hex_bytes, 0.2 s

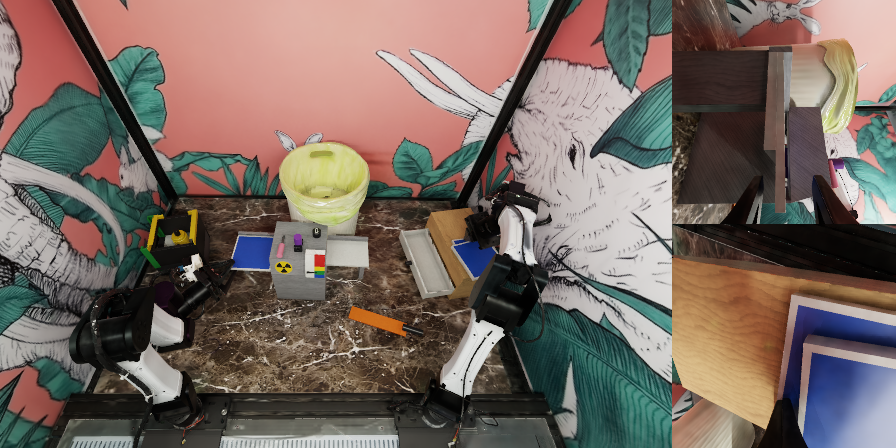R 427 745 565, -12 93 35, 28 37 -89, 0. L -276 757 456, 65 -1 76, 1 -100 -2, 36. Camera 904, 2 77 63, 100 -3 0

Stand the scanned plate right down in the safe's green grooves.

7FE8047FD800800800FFF8008008008008008009F4
